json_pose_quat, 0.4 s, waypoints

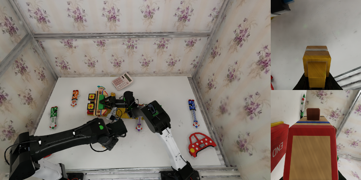R 410 138 112, 2 100 1, -27 0 96, 52. L 166 75 121, 28 4 -96, -59 -78 -21, 32. Camera -126 -59 878, 65 -2 -76, -2 -100 1
{"right": {"position": [0.410, 0.138, 0.112], "rotation": [0.105, -0.089, 0.699, 0.702], "gripper": 0.052}, "left": {"position": [0.166, 0.075, 0.121], "rotation": [0.067, -0.936, 0.321, -0.125], "gripper": 0.032}}

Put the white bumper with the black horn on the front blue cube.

{"right": {"rotation": [0.106, -0.090, 0.700, 0.701], "gripper": 0.011}, "left": {"position": [0.171, 0.065, 0.153], "rotation": [0.100, -0.848, 0.490, -0.178], "gripper": 0.000}}
